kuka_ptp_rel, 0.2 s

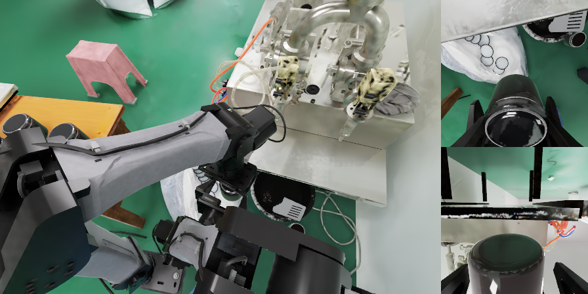R joints 77 125 66 -45 75 -75, 225 45 39, 93 -28 -26, 29 96 0, 90. L joints -40 98 69 -61 1 -19, 229 39 70, -1 0 -100, -37 -93 0, 62. Camera 51 -1 582, 47 15 -87, 16 -98 -8

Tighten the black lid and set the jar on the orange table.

R: PTP_REL {A1 0.04, A2 0.06, A3 -0.15, A4 0.33, A5 0.17, A6 -0.35}
R: GRIP(91.6)
L: PTP_REL {A1 0.08, A2 -0.02, A3 0.03, A4 0.00, A5 0.00, A6 0.10}
L: GRIP(46.5)
